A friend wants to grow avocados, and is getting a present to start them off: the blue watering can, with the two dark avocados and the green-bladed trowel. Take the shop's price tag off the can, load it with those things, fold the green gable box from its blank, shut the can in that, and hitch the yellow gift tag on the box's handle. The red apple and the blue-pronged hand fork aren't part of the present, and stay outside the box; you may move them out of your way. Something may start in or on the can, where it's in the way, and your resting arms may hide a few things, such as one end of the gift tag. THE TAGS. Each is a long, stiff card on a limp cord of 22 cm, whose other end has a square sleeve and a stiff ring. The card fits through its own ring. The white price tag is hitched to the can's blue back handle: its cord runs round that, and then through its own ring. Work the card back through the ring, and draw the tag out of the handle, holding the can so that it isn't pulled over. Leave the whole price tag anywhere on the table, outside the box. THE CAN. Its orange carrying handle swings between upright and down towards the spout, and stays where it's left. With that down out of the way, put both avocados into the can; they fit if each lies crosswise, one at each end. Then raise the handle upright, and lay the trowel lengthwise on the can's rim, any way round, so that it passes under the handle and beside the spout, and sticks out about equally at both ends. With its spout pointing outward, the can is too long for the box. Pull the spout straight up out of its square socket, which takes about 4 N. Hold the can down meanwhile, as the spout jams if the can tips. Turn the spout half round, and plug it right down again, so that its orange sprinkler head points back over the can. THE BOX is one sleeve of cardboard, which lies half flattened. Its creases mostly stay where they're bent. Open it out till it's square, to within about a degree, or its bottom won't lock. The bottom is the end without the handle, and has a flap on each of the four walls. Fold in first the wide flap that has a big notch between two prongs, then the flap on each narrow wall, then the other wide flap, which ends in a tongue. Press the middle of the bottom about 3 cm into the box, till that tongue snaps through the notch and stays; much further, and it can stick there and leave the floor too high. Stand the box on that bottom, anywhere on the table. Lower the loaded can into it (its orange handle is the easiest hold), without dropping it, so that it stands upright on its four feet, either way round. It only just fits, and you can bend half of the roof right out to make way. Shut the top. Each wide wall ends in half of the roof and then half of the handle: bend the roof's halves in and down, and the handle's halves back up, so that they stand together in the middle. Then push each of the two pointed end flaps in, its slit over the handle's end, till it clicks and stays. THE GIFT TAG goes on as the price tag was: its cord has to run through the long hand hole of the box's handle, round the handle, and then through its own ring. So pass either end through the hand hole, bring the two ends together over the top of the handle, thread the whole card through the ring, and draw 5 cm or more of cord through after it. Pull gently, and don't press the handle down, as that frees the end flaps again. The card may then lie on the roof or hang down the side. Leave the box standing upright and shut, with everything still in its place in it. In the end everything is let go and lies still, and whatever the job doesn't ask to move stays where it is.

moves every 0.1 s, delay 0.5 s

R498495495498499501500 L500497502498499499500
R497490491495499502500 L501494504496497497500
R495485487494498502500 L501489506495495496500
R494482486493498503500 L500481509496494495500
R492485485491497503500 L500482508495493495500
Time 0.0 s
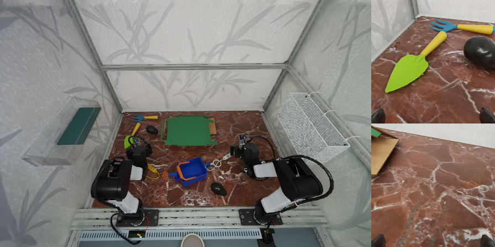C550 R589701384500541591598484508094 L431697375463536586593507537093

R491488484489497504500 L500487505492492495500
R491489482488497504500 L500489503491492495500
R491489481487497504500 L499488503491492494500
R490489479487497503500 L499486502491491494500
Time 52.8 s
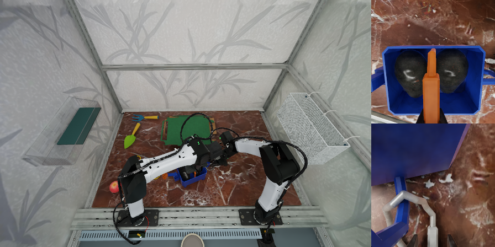C550 R540716353441580492484498599029 L512681334488596526593502536011

R499500499500500501483 L502501500
R499499501500500501486 L502501500
R500498501500500501489 L502501500
R500499500500500500491
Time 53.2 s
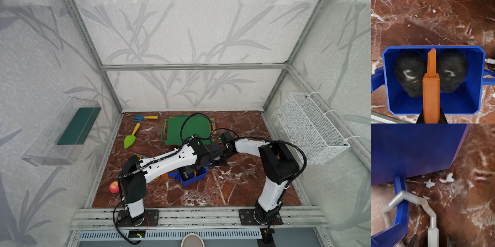C550 R540717353440580492484499599027 L512681334488596526593502536011

R500499500500500500495
R500499500500500500495
R500499500500500500495
hold
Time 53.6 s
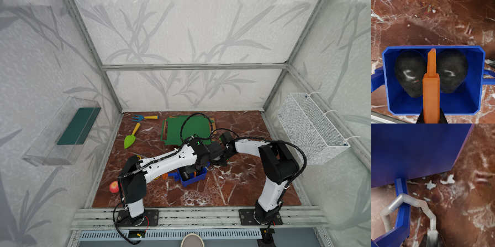C550 R540717352440579492484498599010 L512681334488596527593502537011

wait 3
R503493501499502506491
R505487503499504511491
R507482504498505515491
R507478506500505518491
R508477507501503519491
R510477509502501520491
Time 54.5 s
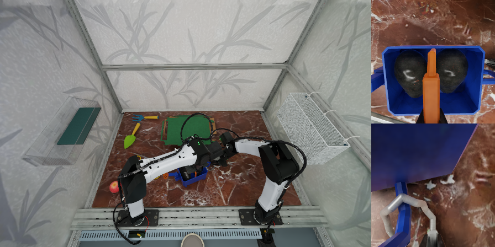C550 R540717352439579492484499599010 L513681335489596527593501537011

R511477510503499519491
R513481510503498518491
R514484511502497516491
R514486511502497515491
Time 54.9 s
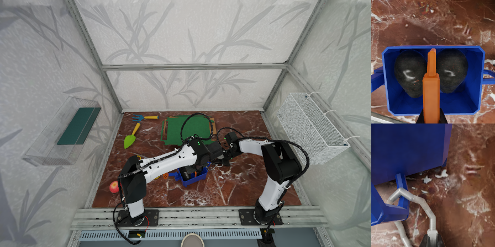C550 R543714354430571492492502600010 L513681335489596527593501537011

R517487513502498511491
R519487513503498508491
R521488512502498505491 L498501499
R522489512502498504491 L498501499
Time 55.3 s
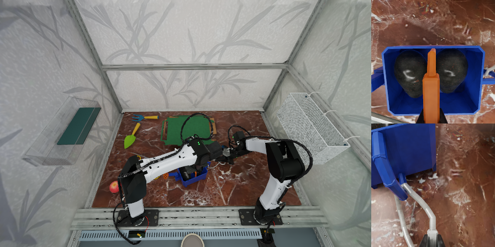C550 R548709356419558494494501600010 L513681335489596527593501537011

R515492506501498503491 L497501499
R513493503 L497501499
R511494502 L497501499
R512494504 L497501499
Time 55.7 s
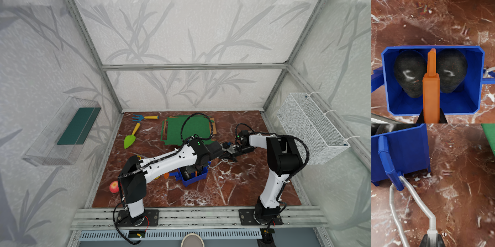C550 R553707360414550494493500600010 L513681335490596528593500537011

R509495502 L497501499
R508496500 L497501499
R507496499 L497501499
R508496501 L497501499
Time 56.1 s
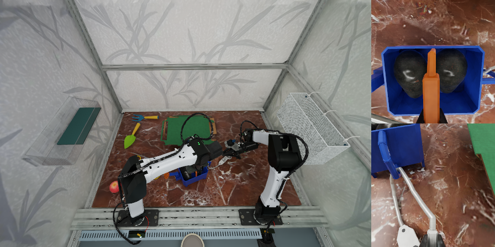C550 R559705364413549494492498600010 L513681335490596528593499537011

R509496502 L497501499
R510497502 L498501498
R508497501 L498501498
R506498499 L498501498
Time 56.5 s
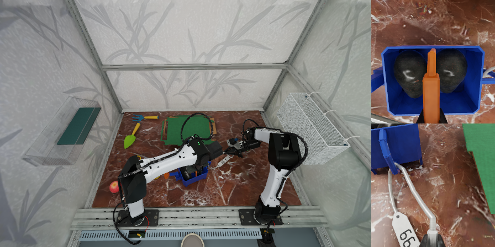C550 R561704366413548494491497600010 L513681335490596528593499537011

R503499498 L498501499
R502499498 L498501499
R502500498 L497501499
R502500498 L498501499
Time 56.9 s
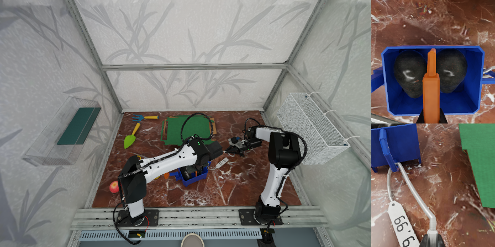C550 R564703367412548494491497600010 L513681335490596528593499537011

R502500498 L498501498
R502499498 L498501498
R502499498 L498501498
R501499498 L497501499
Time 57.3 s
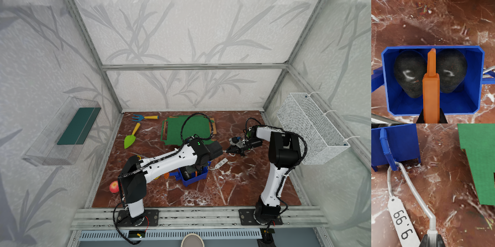C550 R564703367412547494491496600010 L513681335490596528593499537011

R501500498 L498501499
R501500498 L498501499
R501500498 L498501498
R501500498 L498501498
R495490504498500498491 L499500499
R489480510499500496491 L500500500500500500490
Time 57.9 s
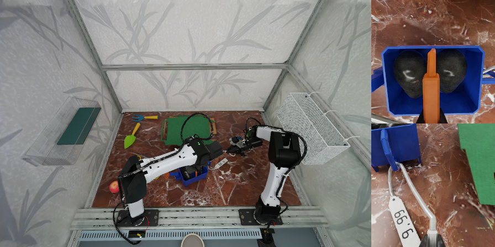C550 R565703367412547493491497600010 L513681335490596528593499537011

R483473515499501494491
R478469515499501493491
R474469514499503492491
R472469515500506492491
R469472516501508492491
R468475519503510492491
R467476522504511492491
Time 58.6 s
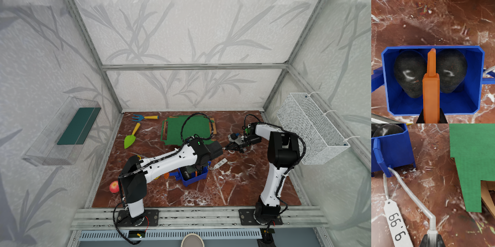C550 R562699371413549493492499600010 L513681335489596528593500537011

R467476524505513493491
R468476526505513493491
R469474528506514494491
R473474530507514495491
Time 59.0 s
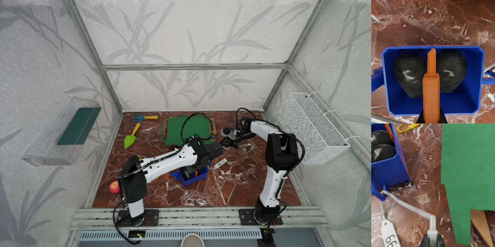C550 R552692374416554494494503600010 L513681335489596528593500537011

R476473530508513496491
R478473530508513496491
R478472530509513497491
R478474530508512497491
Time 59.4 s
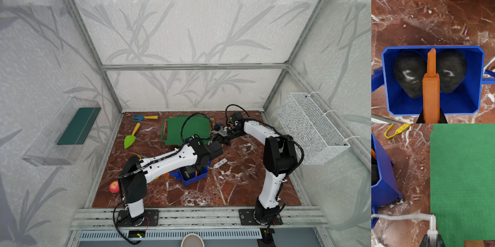C550 R542690377420560498502506600010 L513681335489596528593500537011

R478477530508512497491
R480477531508512498491
R483481531507512499491
R487483529507511500491
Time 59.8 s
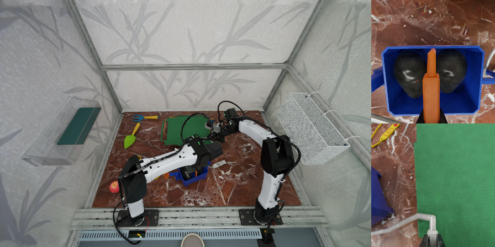C550 R535687382424565505513507599010 L513681335489596528593500537011

R489481529508510501491
R491477529509508502491
R491476528509507503491
R492476527509507503491
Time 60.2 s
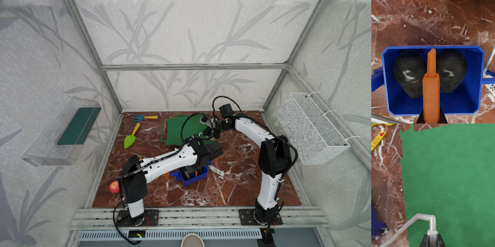C550 R529683387427567512521505598010 L513681335489596528593500537011

R493478525509507503491
R493477525509507503491
R493476526509507503491
R492474528510508504491
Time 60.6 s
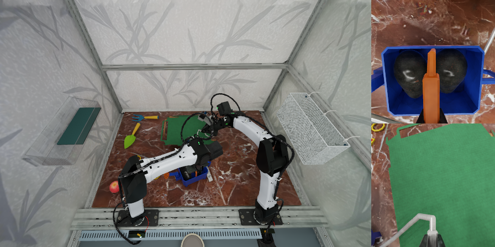C550 R527681392429568517529506596010 L513681335489596528593500537011

R493473528510509504491
R493471529510510504491
R492469531511510505491
R492467532511511505491
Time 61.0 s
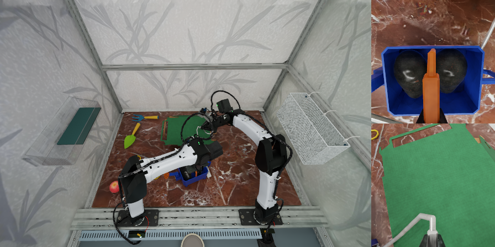C550 R527678395429567521534506594010 L513681335489596528593500537011

R492466532511511505491
R492466532511512505491
R491465532512512505491
R492470526511509505491
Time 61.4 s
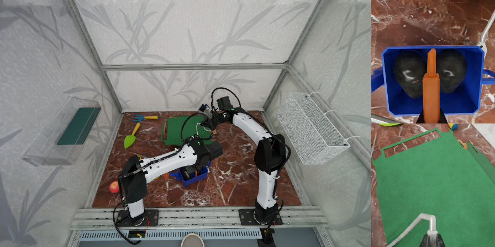C550 R527674400430566526540506592010 L513681335489595528593500537011

R492470525511508505491
R492471525511508504491
R492470525512508504491
R492471522512507504491
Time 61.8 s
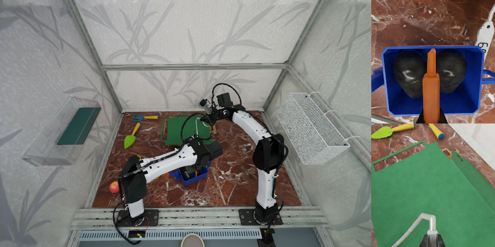C550 R526669406431564534548506588010 L513681335489595528593500537011

R493472519511506504491
R493471520512506504491
R492470522512506504491
R492469522512506504491
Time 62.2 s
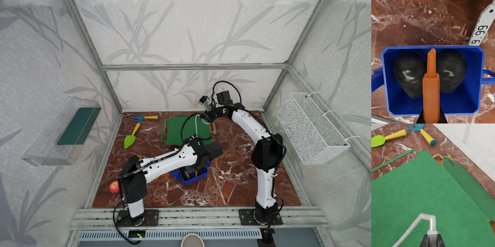C550 R526667409432563539553506584010 L513681335489595528593500537011

R492469522512506504491
R493472518512505504491
R494475515511504503491
R493476513511503503491
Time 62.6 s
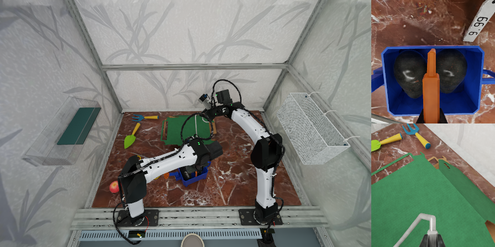C550 R526665412434562542557506582010 L513681335489595528593500537011

R493476513511503503491
R493476513511503503491
R493476513511502503491
R493476513511502503491
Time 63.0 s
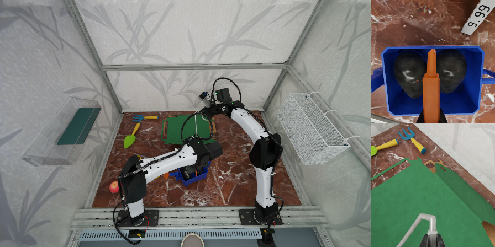C550 R526663414434561544559505580010 L513681335489595528593500537011

R493476513511502503491
R493476512511502503491
R493477512511502503491
R493476512511502503491
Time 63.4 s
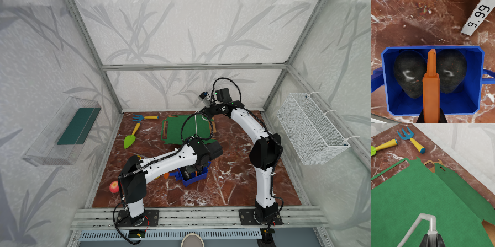C550 R526663414435561545560506580010 L513681335489595528593500537011

R493476512511502503491
R493477512511502503491
R500500500500500500491
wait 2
R496493505504500502491
R495489507506500502491
R496489508506500502491
R496489508506500502491
R498491506505500502491
R500496503502500501491
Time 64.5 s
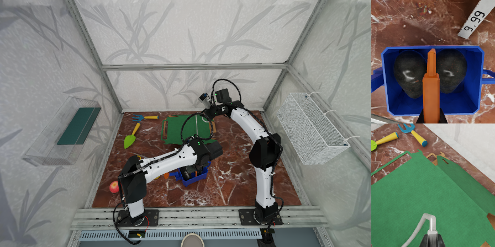C550 R526666412436565541560509580010 L513681335489595528593500537011

R501498501501500500491
R499497501
R498495503
R498493505504500501491
R497492506505500502491
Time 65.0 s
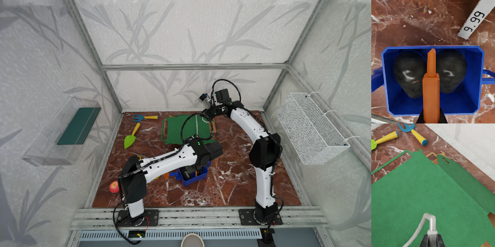C550 R526667412436565541560509580010 L513681335489595528593500537011

R497491507505500502491
R497491507505500502491
R497491507505500502491
R497491507505500502491
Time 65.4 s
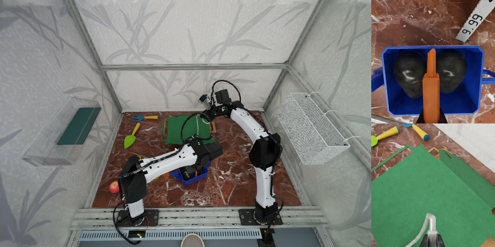C550 R527668410437567538560511579010 L513681335489595528593500537011

R497491507505500502491
R497491507505500502491
R497491507505500502491
R497492507505500502491
R498493506504500501491
R498495504503500501491
R499496503
R499495502
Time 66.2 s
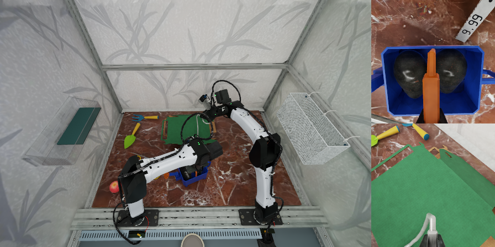C550 R527668410436567538560511579010 L513681335489595528593500537011

R499496502
R499496502
R499496502
R499496502
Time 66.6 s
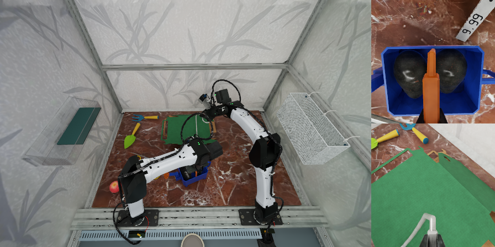C550 R526667411436566540559510580010 L513681335489595528593500537011

R499496502
R499496502
R499496502
R499496502
R500496502
R500496501
R500497501
R500497501
R500497501
R500497500
R500497500
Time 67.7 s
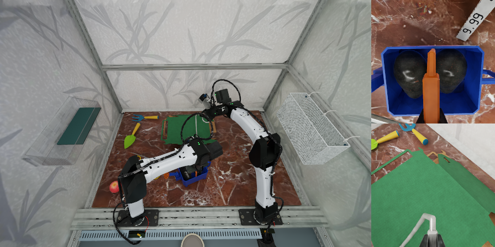C550 R526667412436565540559510580010 L513681335489595528593500537011

R500497500
R500497500
R500497500
R500498500
R500499500
R500500500
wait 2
R501501499
R501502498
R500502498
R501502498
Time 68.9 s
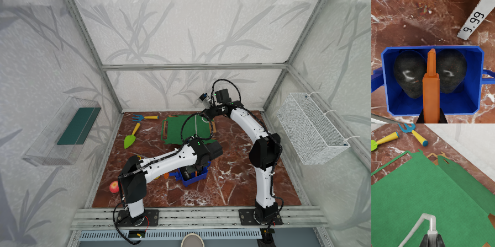C550 R526666412435564541559509580009 L513681335489595528593500537011

R501502498
R501502498
R501502498
R501502498
R501502498
R501503498
R501502498
R501502498
R509493489500502499491
R517484481501503499491
R521477476502504499491
R526459475505506500491
R528451474508507500491
R530454473507508500491
R531460472506508499491
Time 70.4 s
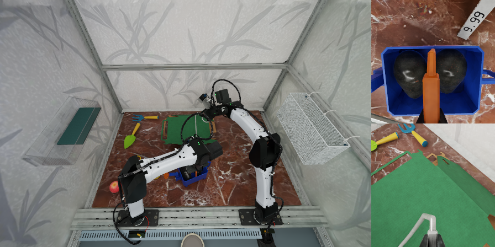C550 R526668411436565540559510580009 L513681335489595528593500537011

R531464473505509499491
R532467472504509499491
R525477479502508498491
R527478478502508498491
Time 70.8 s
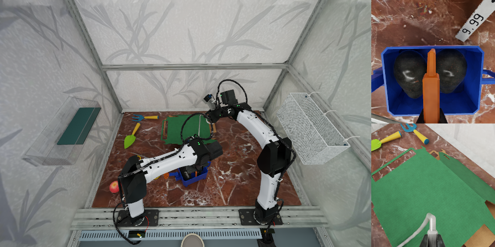C550 R532660404436564543562508578009 L513681335489595528593500537011

R530480477501509498491
R536479471501511498491
R529481477501509498491
R532482477502511499491
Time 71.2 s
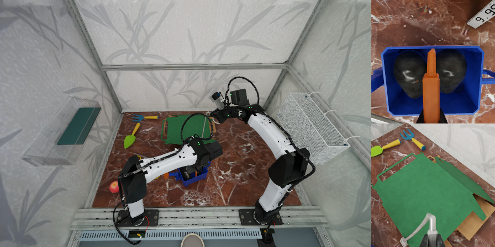C550 R540649396438560551566503575009 L513681335489595528593500537011

R536487478501512499491
R544491476499515498491
R534491482500512498491
R534493482500513499491
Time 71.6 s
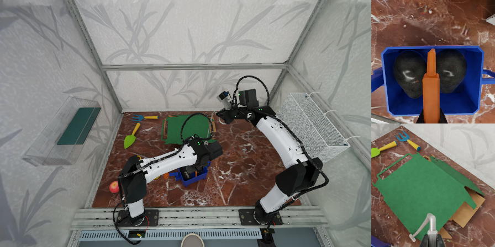C550 R547642390442559556570501571009 L513681335489595528593500537011

R538499482499515499491
R547503481498518499491
R537499485499515499491
R536498484499514499491
